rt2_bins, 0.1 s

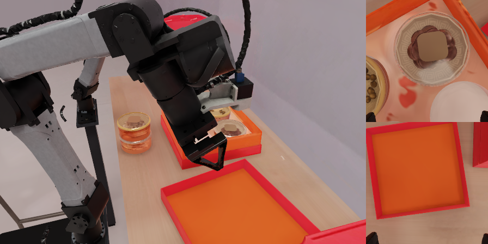R 247 -397 295, 46 0 -89, -1 -100 -1, 92. L 414 -23 146, 48 -24 -85, -50 -87 -3, 92. Camera 92 -737 586, 26 80 -54, 95 -30 1

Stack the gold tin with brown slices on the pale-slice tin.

0 128 128 128 128 128 128 0 129 128 126 128 128 128 0
